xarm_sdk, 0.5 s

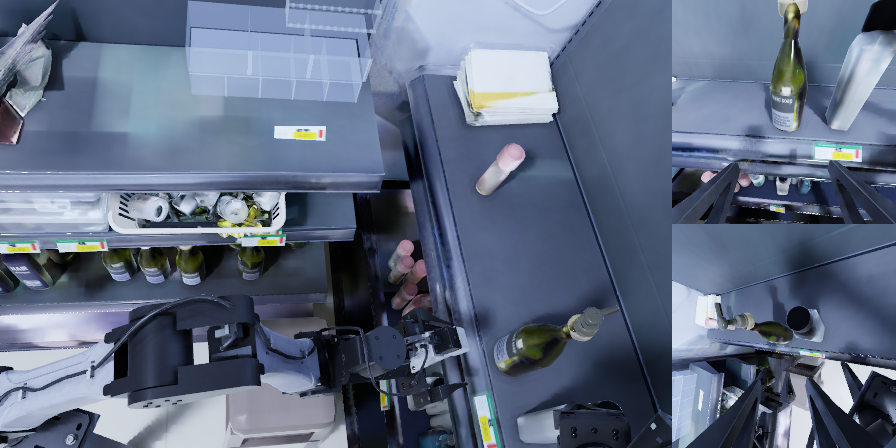R 160 -375 251, 60 -30 -74, -79 -39 -48, 50. L 264 -273 60, 40 -89 -21, -91 -41 2, 92. Camera 4 0 828, 48 -4 -88, 25 -95 18
right.set_servo_cartesian([160.1, -374.5, 250.9, -147.4, -27.9, -80.1])
right.set_gripper_position(457)
left.set_servo_cartesian([264.4, -273.4, 59.6, 173.2, -78.0, -59.1])
left.set_gripper_position(846)

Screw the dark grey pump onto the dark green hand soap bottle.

right.set_gripper_position(470)
left.set_servo_cartesian([261.8, -244.1, 117.9, 175.4, -85.8, -61.1])
left.set_gripper_position(850)
